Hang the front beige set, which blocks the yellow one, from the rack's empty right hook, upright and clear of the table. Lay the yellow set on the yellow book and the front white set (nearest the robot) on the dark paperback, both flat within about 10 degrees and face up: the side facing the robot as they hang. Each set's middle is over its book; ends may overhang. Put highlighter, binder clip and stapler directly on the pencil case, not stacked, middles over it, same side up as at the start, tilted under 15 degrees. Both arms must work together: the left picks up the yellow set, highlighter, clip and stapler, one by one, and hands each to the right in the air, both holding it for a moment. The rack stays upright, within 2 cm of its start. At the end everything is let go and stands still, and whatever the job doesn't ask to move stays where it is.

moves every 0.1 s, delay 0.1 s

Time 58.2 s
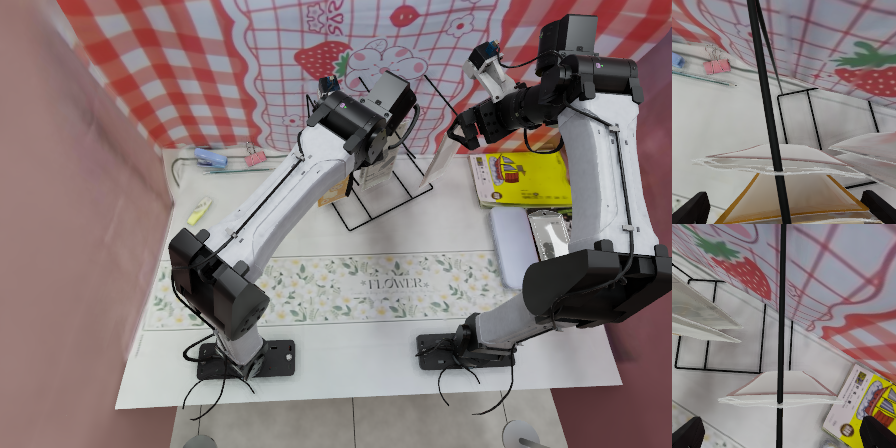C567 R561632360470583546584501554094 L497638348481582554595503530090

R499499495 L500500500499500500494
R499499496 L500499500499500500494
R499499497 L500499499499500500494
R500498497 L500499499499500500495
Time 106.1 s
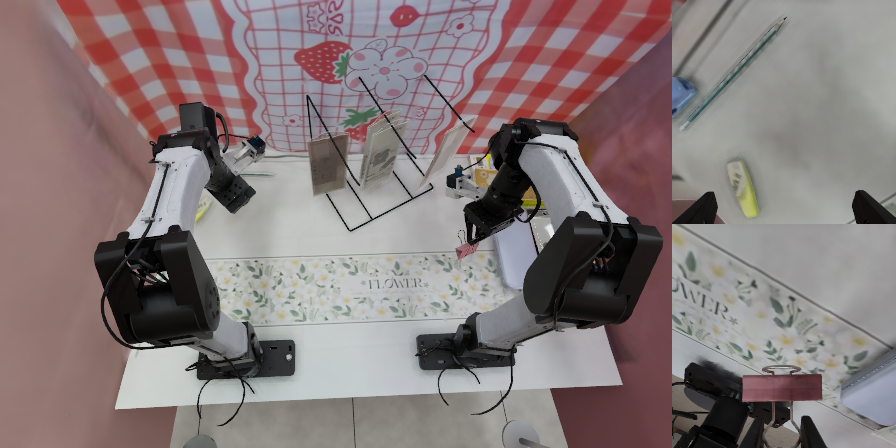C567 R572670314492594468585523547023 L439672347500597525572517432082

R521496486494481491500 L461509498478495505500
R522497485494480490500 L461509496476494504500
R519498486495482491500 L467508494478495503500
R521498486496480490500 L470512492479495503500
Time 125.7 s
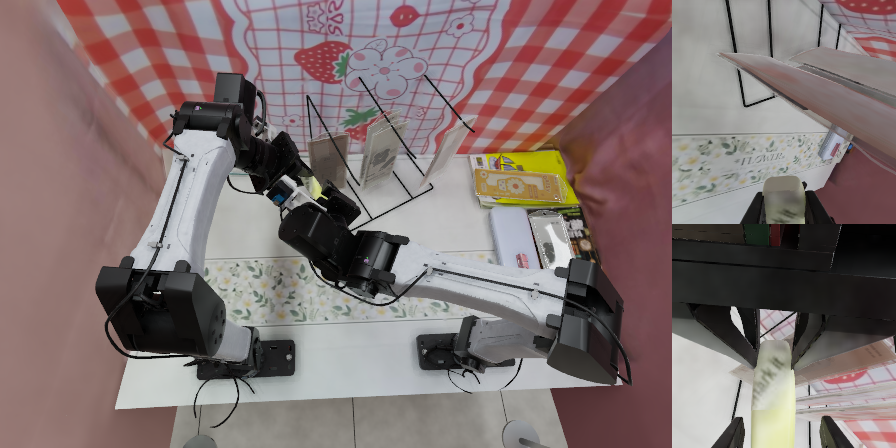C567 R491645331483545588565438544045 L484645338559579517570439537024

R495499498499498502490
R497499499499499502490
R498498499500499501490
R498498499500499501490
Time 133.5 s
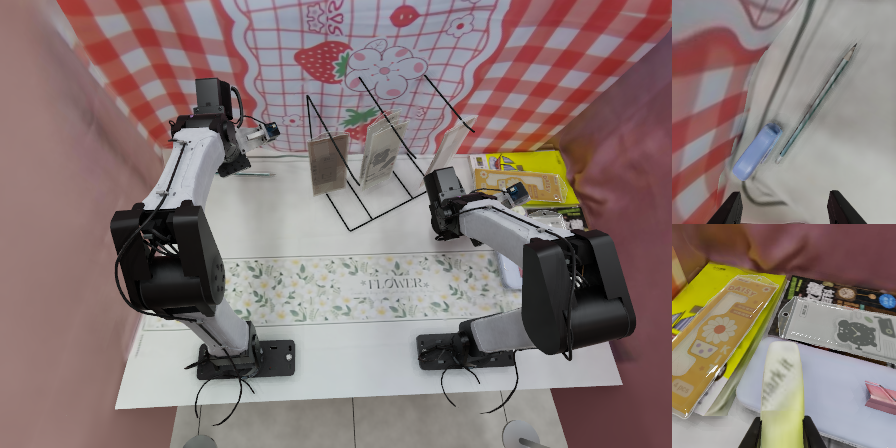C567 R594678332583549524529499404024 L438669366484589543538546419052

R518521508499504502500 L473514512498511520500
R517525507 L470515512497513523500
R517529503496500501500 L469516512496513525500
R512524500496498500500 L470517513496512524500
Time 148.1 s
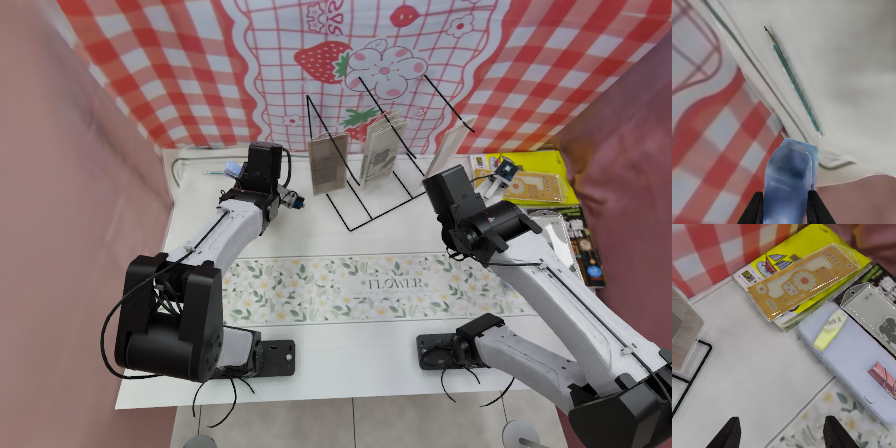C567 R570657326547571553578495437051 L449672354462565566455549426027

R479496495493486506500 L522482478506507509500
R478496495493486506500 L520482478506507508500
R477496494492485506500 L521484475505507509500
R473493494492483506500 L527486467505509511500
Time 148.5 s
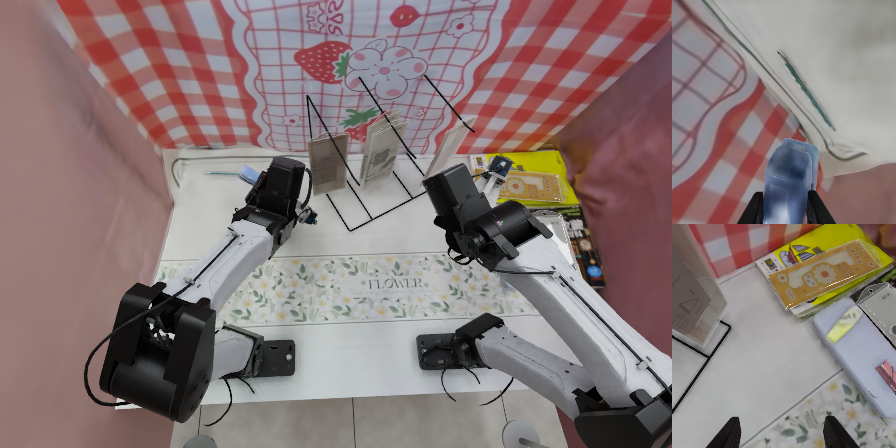C567 R565653324538575555585495447051 L459668348466559573443548434027

R477495495493485506500 L520488473504506509500
R477496495493485506500 L516488474504505509500
R477496494492484506500 L517488473504505510500
R473493494492482507500 L523488468504507511500
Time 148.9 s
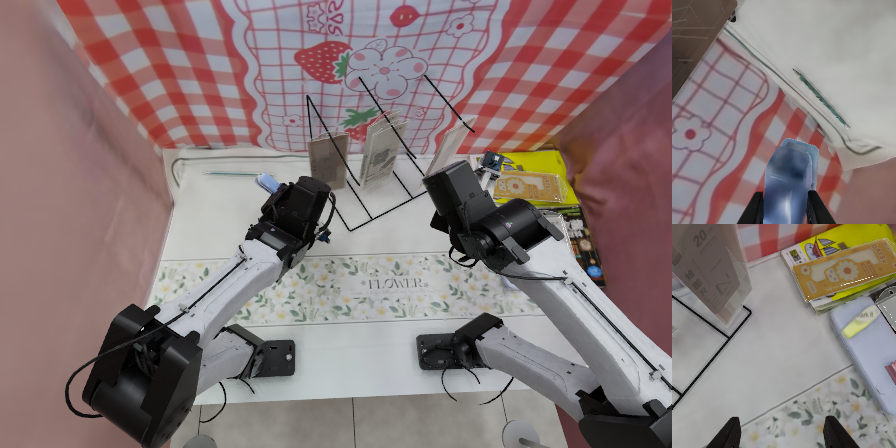C567 R559650323528578556591496459051 L469665341470555578432545442027

R476495495494485506500 L517490474504505508500
R476495494494485506500 L514490475504504508500
R475495493493484506500 L515489474505504509500
R472491493493482507500 L523486471505506510500
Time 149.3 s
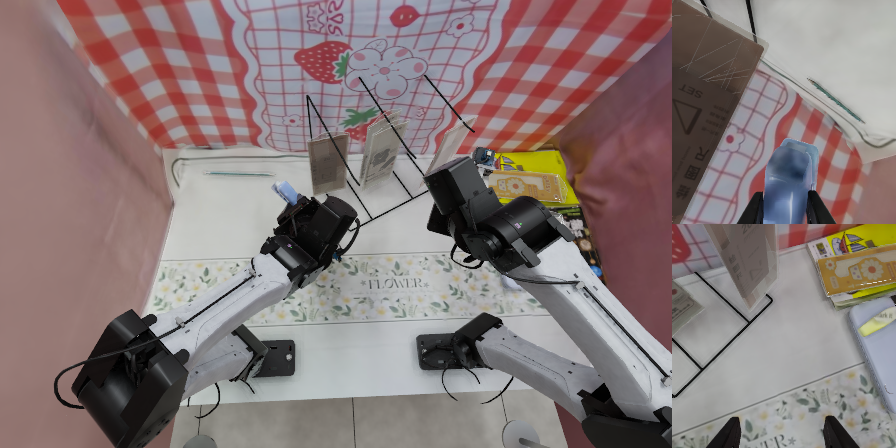C567 R554646322519581556596498470051 L479664333475552582422539452027

R475494495494485506500 L517486477506504507500
R475495494493484506500 L516482481506503507500
R474496494492483506500 L519480481507504508500
R471493494492482507500 L528479478507507509500
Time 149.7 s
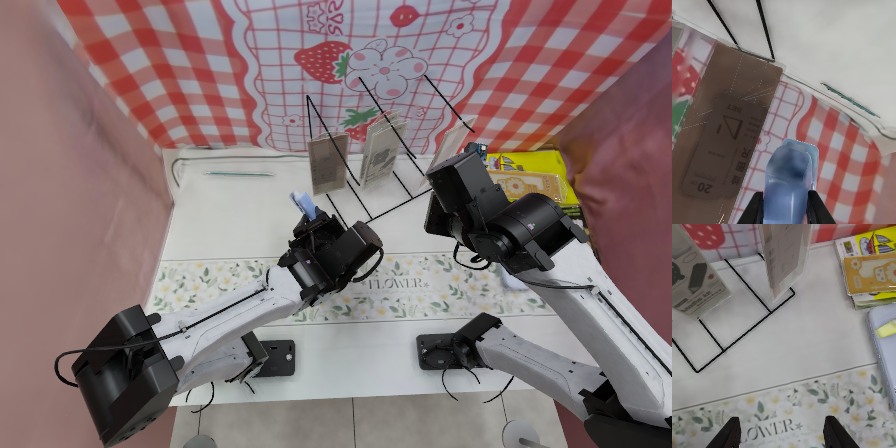C567 R549642320508583555598502482051 L488662326480549585414533461027

R474496495493484506500 L519483483506505507500
R473497494492484506500 L517482485506504508500
R472496493492483506500 L520481485506505509500
R469492493492481506500 L529478482507508510500
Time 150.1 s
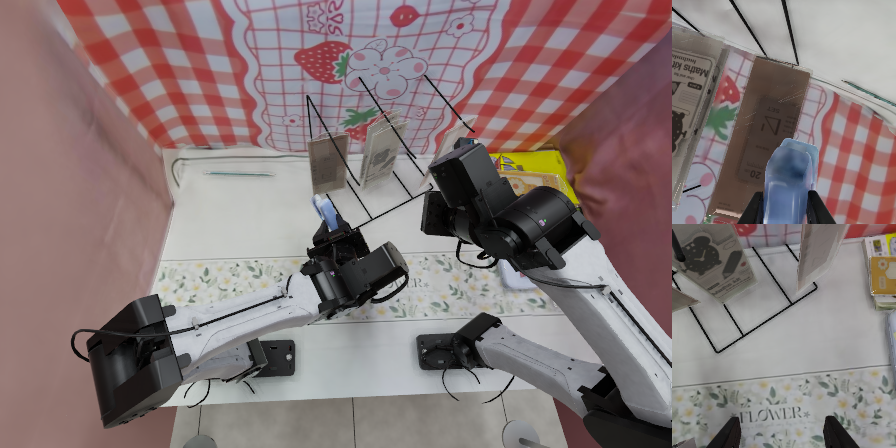C567 R544639318499585552600505494051 L498659321486546588408527471027

R473495495493484506500 L520482486506506508500
R472495494493483506500 L518481488507506509500
R471494493492482506500 L521479488507506510500
R468491492492480507500 L528477486507508511500
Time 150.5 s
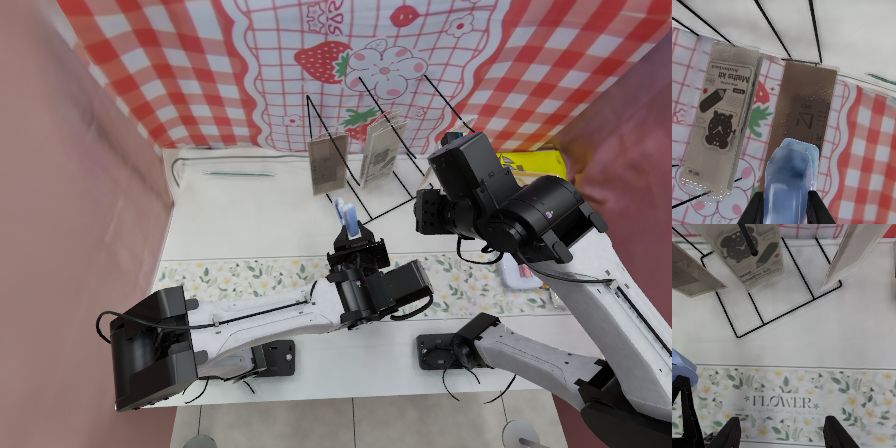C567 R539635317489587548599509507051 L508655316491543590404520481027

R466489492492479508500 L524479489507507509500
R467491490492479508500 L513483493506505508500
R468493490492480507500 L505485496506503508500
R473496492493483506500 L503486497506502506500
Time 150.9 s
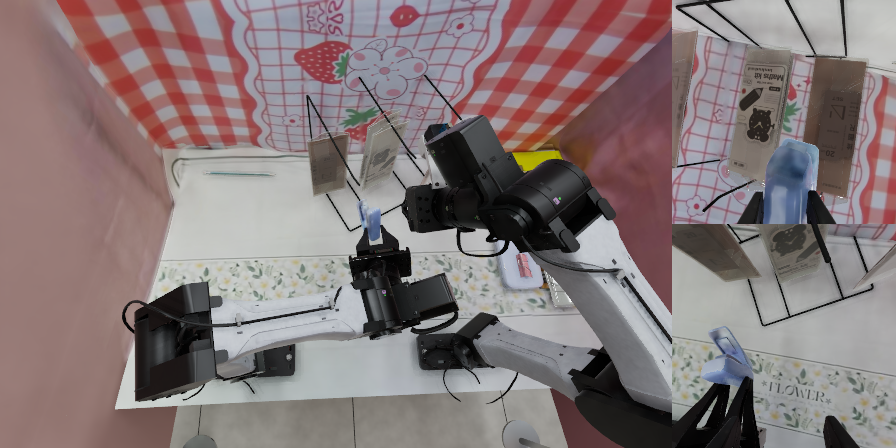C567 R532630315478588541597514521051 L517652313497541591402515490027

R475499494494485506500 L500488498505501505500
R477502496494487505500 L497490498505500504500
R477503496495488505500 L497490499505500503500
R477502497495488506500 L497490499505500502500
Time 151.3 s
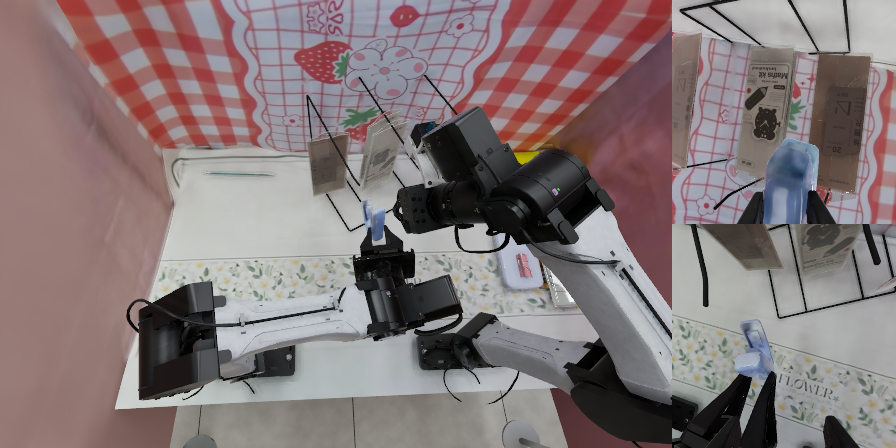C567 R528629314473589536594517530051 L519651313497541591401512492027

R479501498496490506500 L497490499505500502500
R481503500497492505500 L497490499505499501500
R482505502497493505500 L497490499505499501500
R482506502497494505500 L497490499505499501500
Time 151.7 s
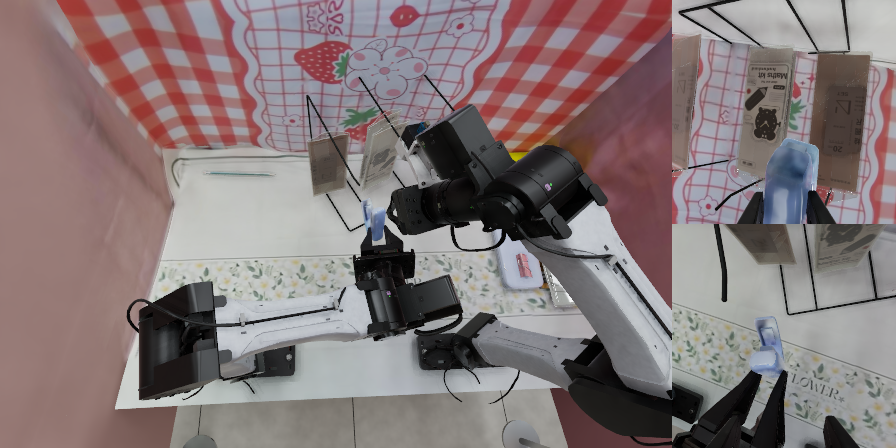C567 R526629313470590532592518535051 L518651313497541591401511492027

R483506503497494505500 L497490499505499501500
R484506503498495504500 L497490499505499501500
R485505503498495504500 L497489499505499501500
R486506503498495504500 L497489499505499500500
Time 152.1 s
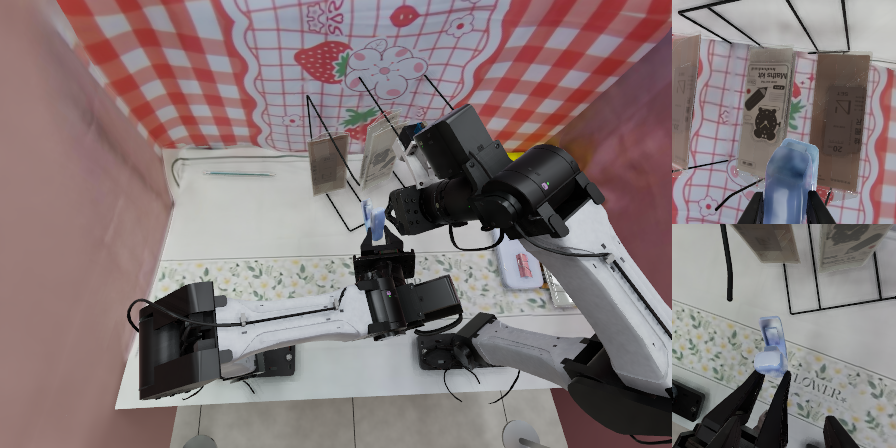C567 R525630313469590531591519536051 L519651313497541591401510492027

R487505503498496504500 L497489499505499501500
R487506503498496504500 L497490498505499501500
R487506503498496504500 L497490498505499501500
R487506503498496504500 L497490498505499501500
R487506503498496504500 L496490499505499500500
R487505503498496504500 L496489499505499500500
R489505503498496503500 L497490499504499500500
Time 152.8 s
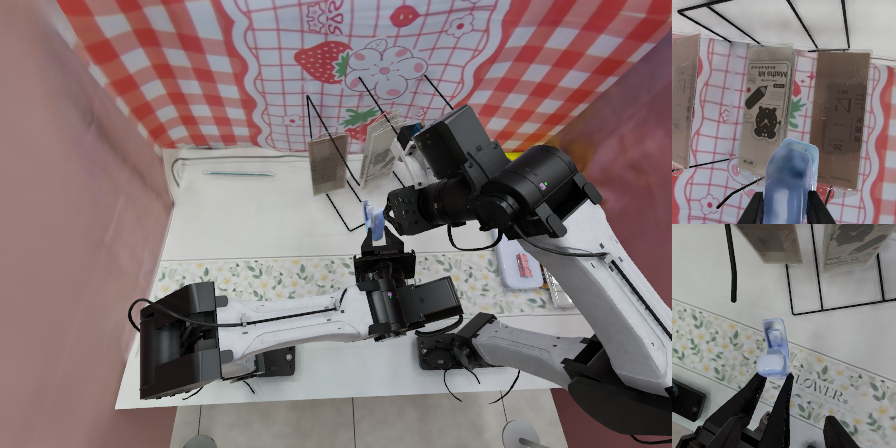C567 R524630313468589531591520537051 L519651313497540592401510492027

R490504502498496503500 L497491499503499500500
R491503502498497503500 L497492499503499499500
R491503502498497503500 L497492499503499499500
R491503502498497503500 L497493499503499500500
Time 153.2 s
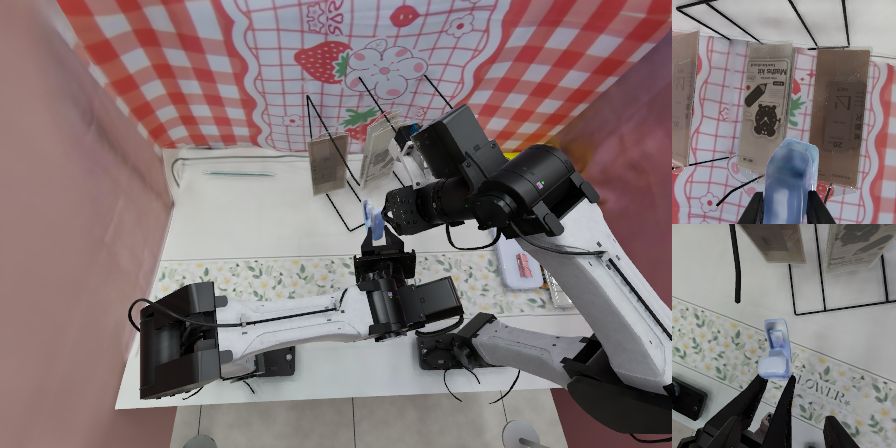C567 R523630313467589531590520537051 L518651313496539592401510492027

R491503502499497503500 L497493499503500500500
R492503502499497503500 L497493499503500500500
R492503502499498502500 L497493499503500500500
R492503502498498502500 L497493499503500499500
R493503502498498502500 L497493499503500499500
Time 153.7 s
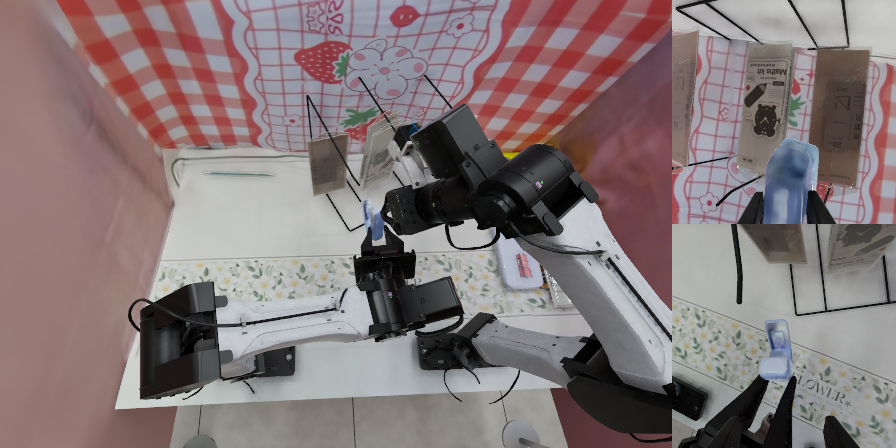C567 R523630313467589530590521538051 L518651313496539592401510492027

R493503502498498502500 L497493499
R493503502499498503500 L497494500
R493502502499498503500 L497494499
R493502502499498503500 L497494499
R493502501499498502500 L497494499
R493502501499498502500 L497494499
R493502501499498503500 L497494499
R493502501499498503500 L497495500
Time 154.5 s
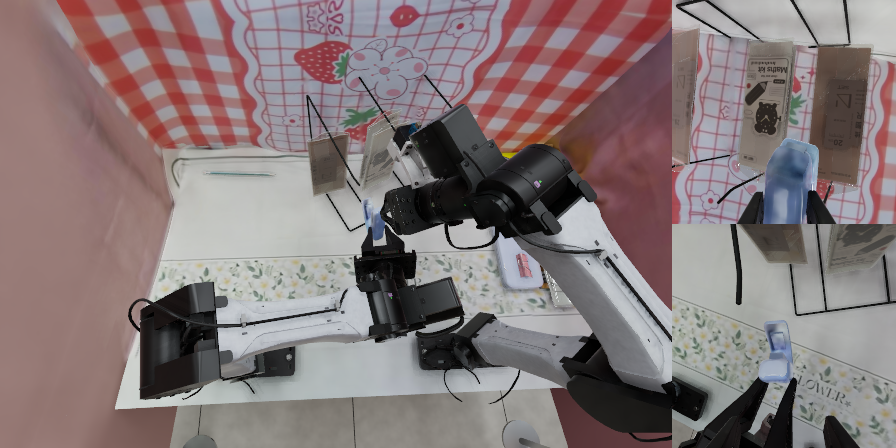C567 R523630313467589530590521538051 L519650313497538592401510492027

R493502501499498502500 L497496500
R493502501499498502500 L497499500
R493502501499498503500 L498502500
R493502501499498503500 L498502500
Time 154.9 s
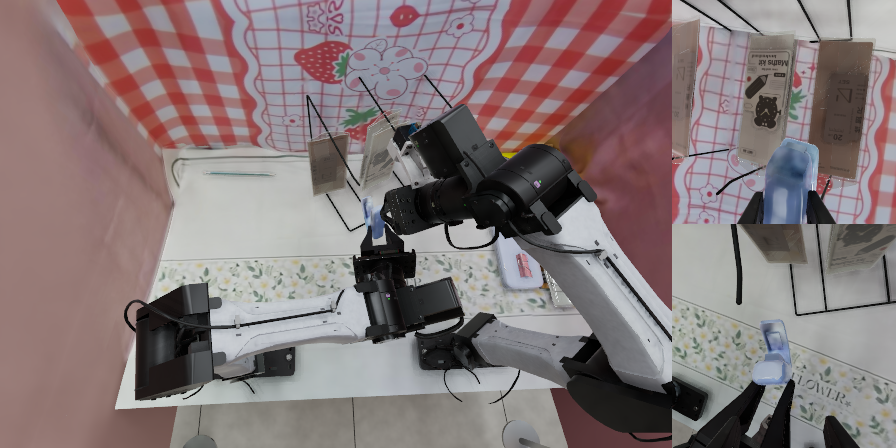C567 R523630313467589530590521538051 L518648313497537593401511492027

R493502502499498502500 L498502500
R493502502499498502500 L498502500
R493502501499498503500 L498502500
R493502501499498503500 L498502500
R493502501499498502500 L498502500
R493502501499498502500
R493502501499498503500
R493502501499498503500
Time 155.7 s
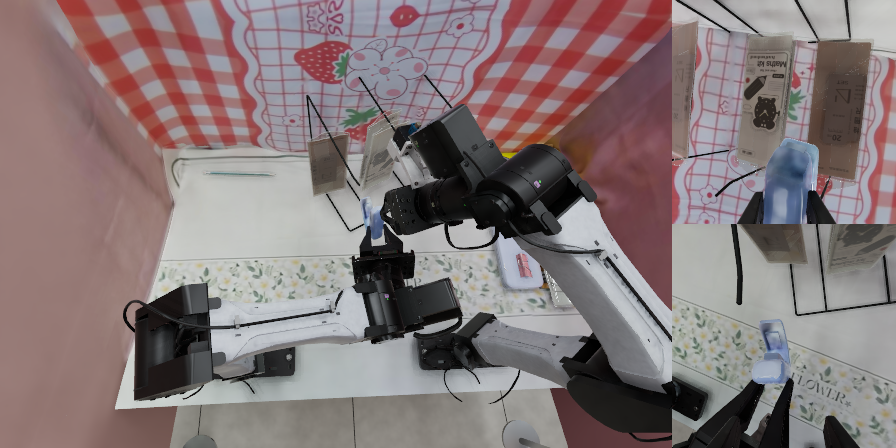C567 R523630313467589530590521538051 L518649312497537593401511492027

R493502502499498502500
R492505502500497501500
R490508503501497499500
R486514505502496496500
R485518507503496494500
R487518509504497494500
R489517511503499495500
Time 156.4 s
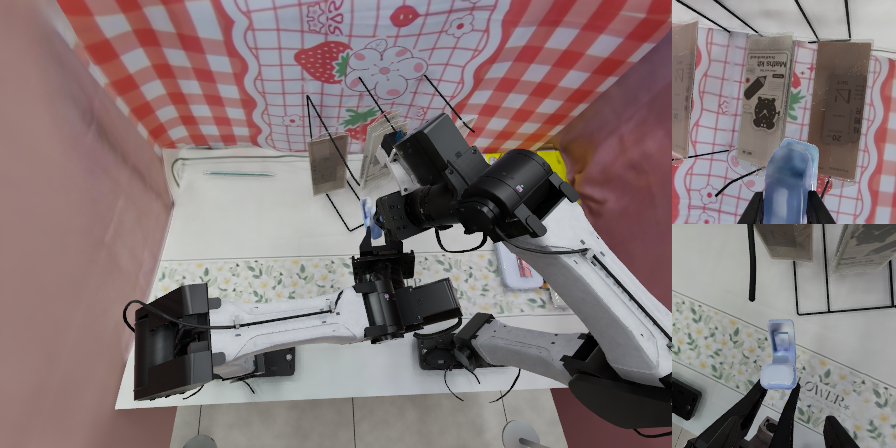C567 R520634313470590530589516542051 L518649312497537593401511492027

R491513511503499497500
R491512510
R491513509502500499500
R491512508
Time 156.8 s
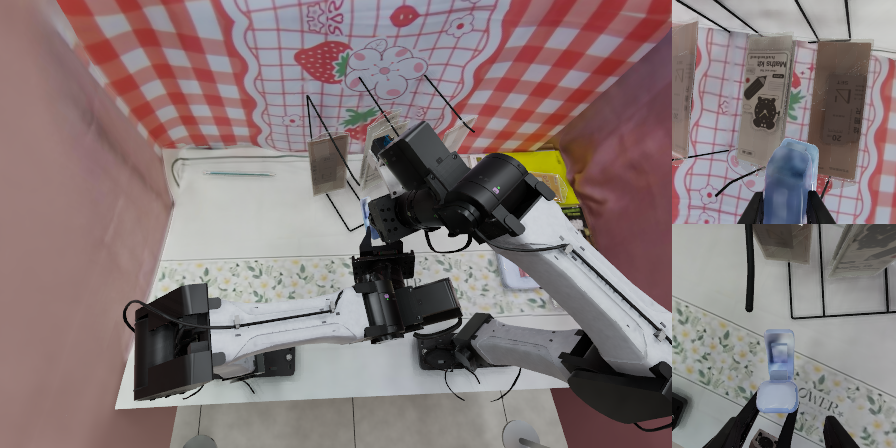C567 R519637314473591532589511544051 L518649312497537593401511492027

R491512508501499499500
R491512508
R492510506
R493508505
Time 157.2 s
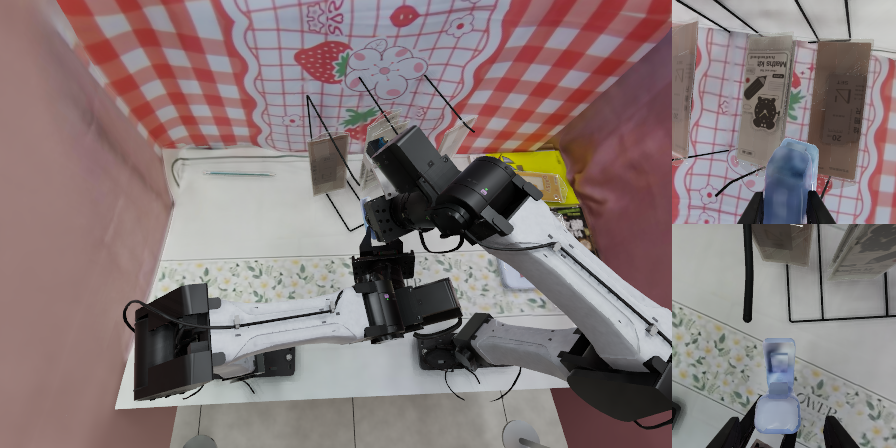C567 R518639315475591534589509544051 L518649312497537593401511492027

R494505504
R495505503
R495506503
R495506503
R495506503
R495505503
R495506503
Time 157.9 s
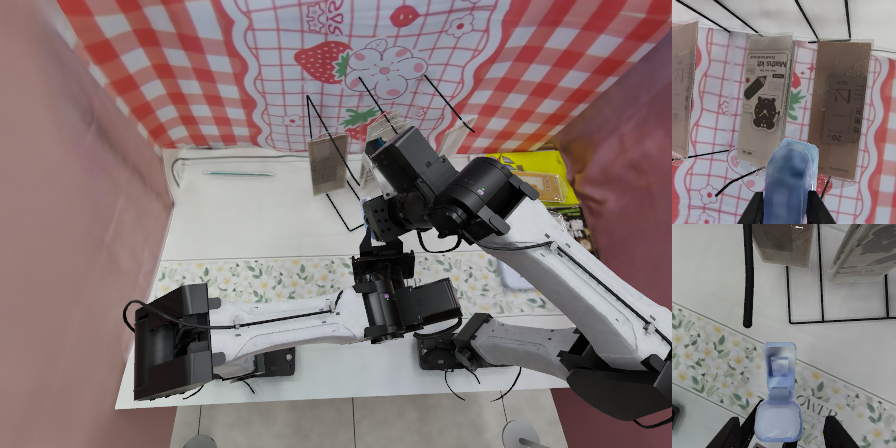C567 R517640316475591534589509544051 L518649312497537593401511492027

R496505502
R496504501
R496503501
R496503501
R496503501
R497503501
R497503501
R497503501
R497503501
R497503501
R497503501
R498503501
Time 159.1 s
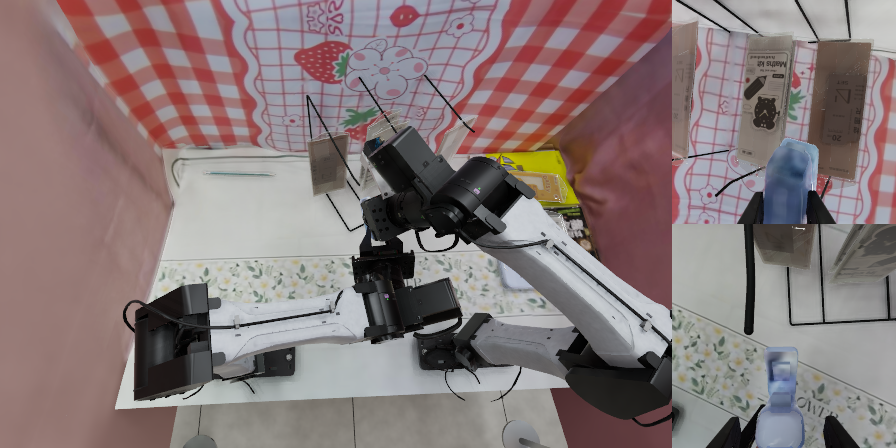C567 R517640316475591534589509544051 L518649312497537593401511492027

R498503500
R499502499
R499501499
hold
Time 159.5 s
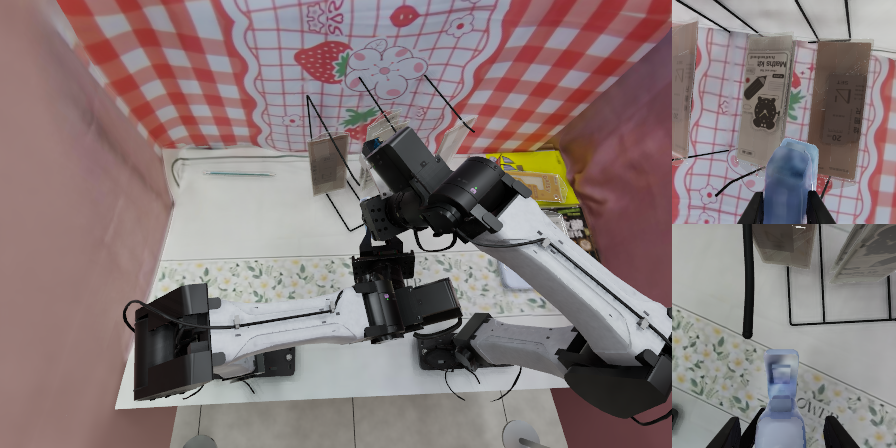C567 R517641317475591534589508544051 L518649312497537593401511492027

R499500499500500501495
R499500499500500501495
R499500499500500501490
R499499499500500501490
R499499499500500501490
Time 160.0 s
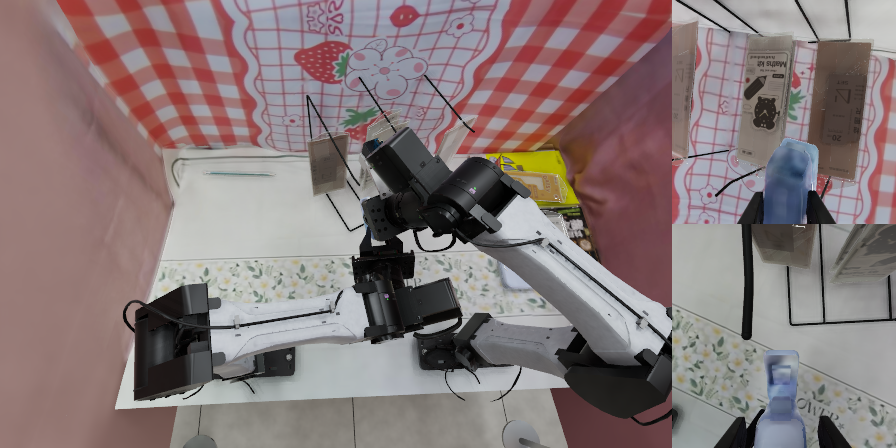C567 R517641317475591534589508544042 L518649312497537593401511492027

R499499499500500501490
R499499499500500501490
R499499499500500501490
R500499499500500501490
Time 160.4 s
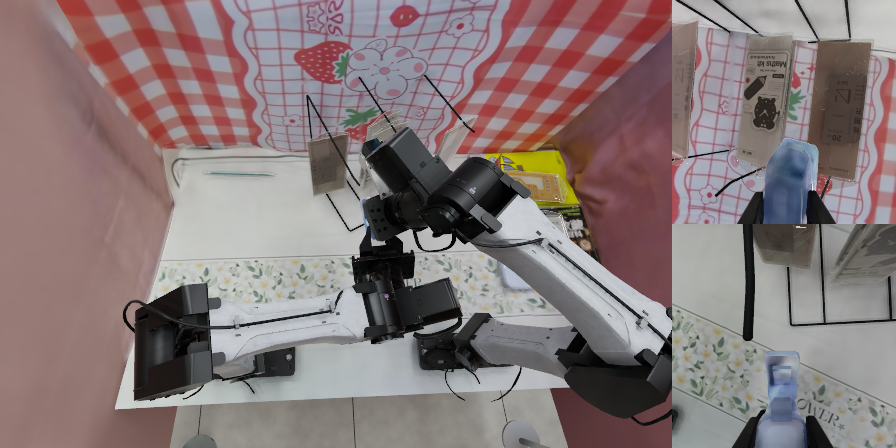C567 R516641317475591534589509544028 L518649312497537593401511492027

R500499499500500500490
R500499499499500500495
R500499499500500500495
R500499499500500500495
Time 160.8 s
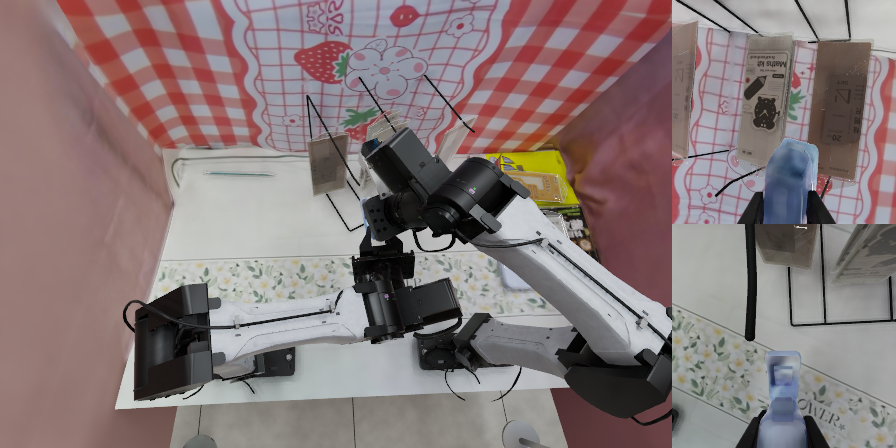C567 R516641317474591534589509544026 L518649312497537593401511492027

R500499499500500500505
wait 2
L500500500500500500528
L500500500500500500528
L500500500500500500517
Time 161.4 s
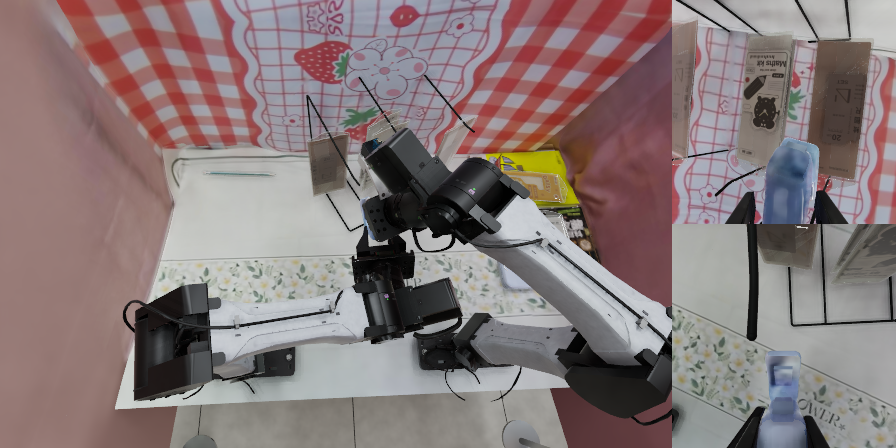C567 R516641316474591534589509544026 L518649313497536593401511492045

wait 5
L501500498
L501500496
L501497488
L501493479
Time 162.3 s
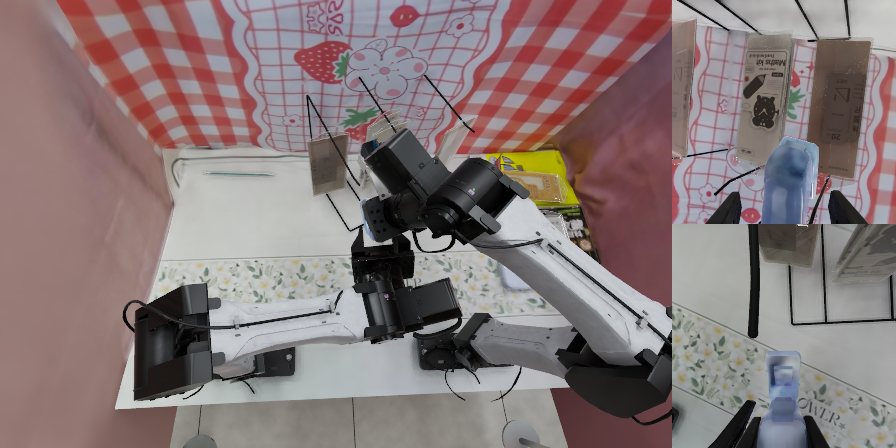C567 R516641316475591533589509545026 L517649312497536593401510492053

L501486471
L500482467
R507497501499498499500 L496481468500498503500
R514495501498496497500 L493480469500497505500
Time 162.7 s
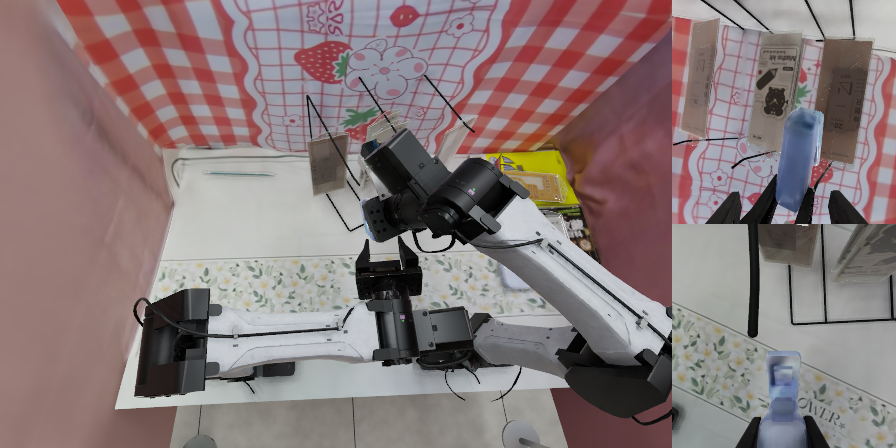C567 R516642316475591533589508545026 L520643303501537593401515495053

R528493502497493493500 L489483478500496505500
R537493502497490489500 L489487486500496506500
R535496500496488489500 L488493493501497506500
R537500498495486487500 L492497496501498506500
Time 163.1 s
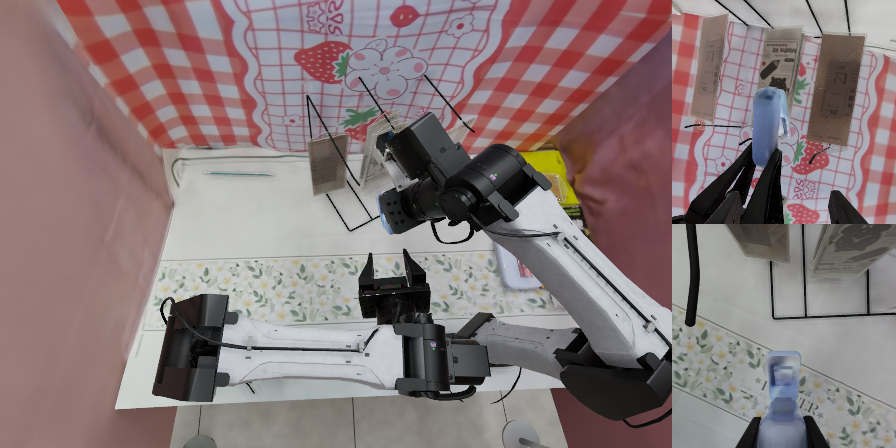C567 R525639319480592532589504546026 L520637296499537593401515493053

R539502497493484486500 L496500497500499505500
R539503498493484486500 L499500498500499504500
R540505498493483485500 L501500498500500504500
R541507497492482485500 L501501498500500504500
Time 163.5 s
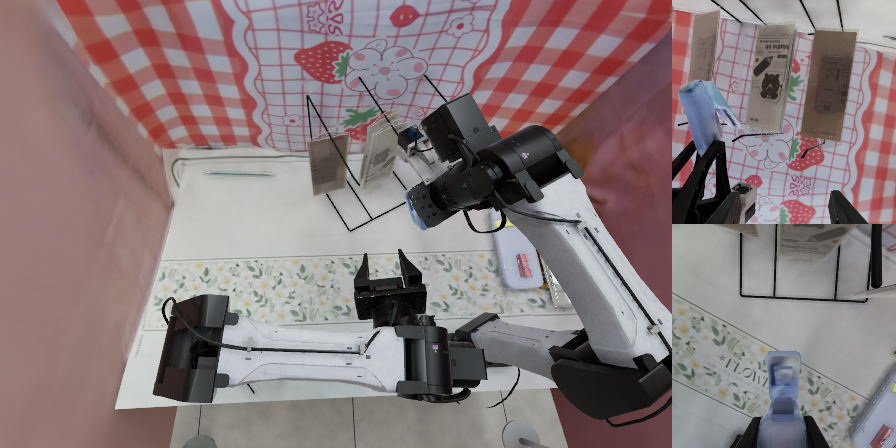C567 R538638320489595528584495553026 L518637296498537593401514492053

R539507496493483485500 L501502498500500504500
R541508497492482485500 L501502498500500504500
R542509497492482485500 L501502498500500504500
R542510497492483485500 L501502498500500505500
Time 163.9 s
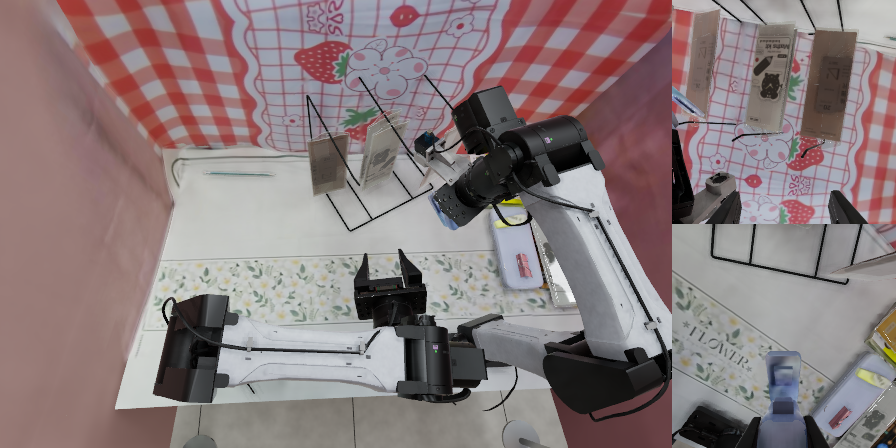C567 R551639320497598522576488564026 L518637296498537593401514492053

R542513497492483485500 L501502498500500505500
R543516496490482485500 L501501498500500504500
R542519496489483485500
R541523496488483486500
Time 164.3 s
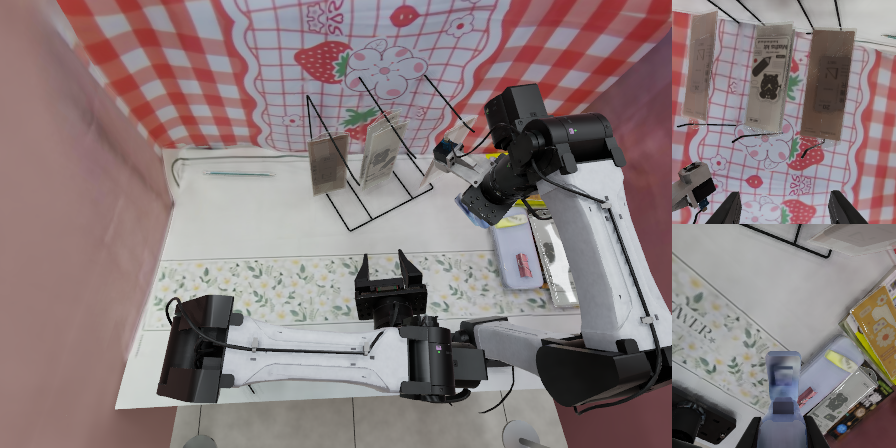C567 R564641321508598518567481572026 L518637295497536593401513492053

R541526497487482486500 L501501498
R539526499487483488500 L501501498
R538528501487483488500
R538531502487483489500
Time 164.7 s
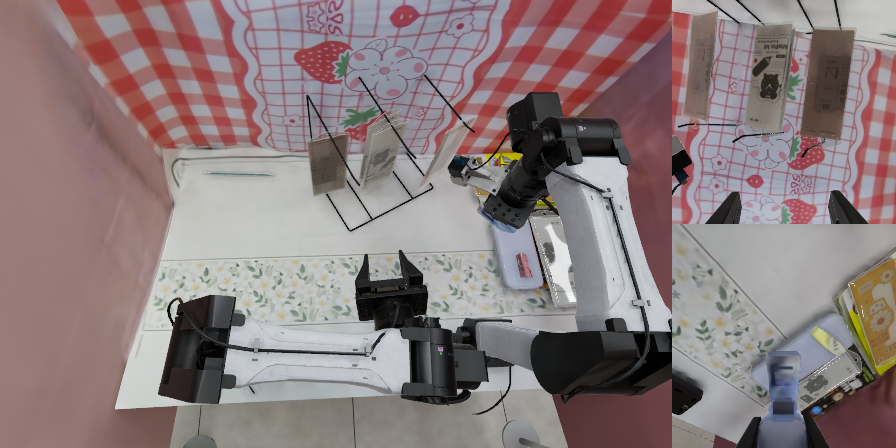C567 R576647320517598510555482581026 L518637295497536593401512492053

R536531501486484490500
R536533502486484490500
R534534503486484491500
R533536502485485491500
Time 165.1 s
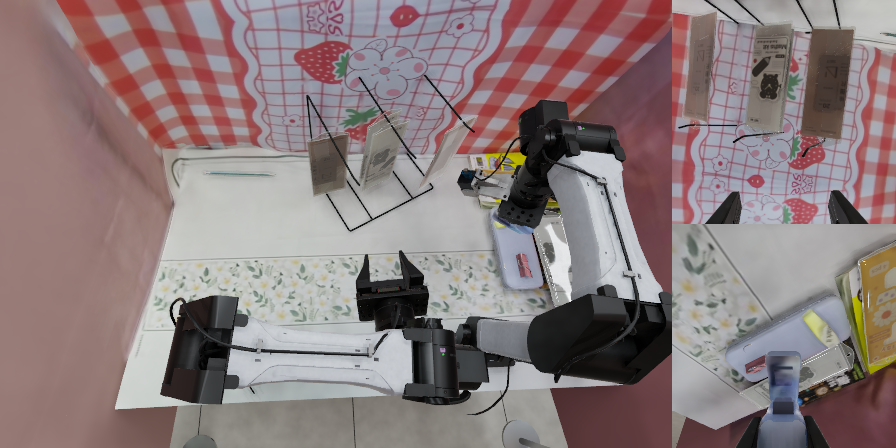C567 R587655322525597503543485589026 L518637295496536593401511492053

R532539503486486492500
R529540503487487493500
R524535502489489494500
R518532500491492495500
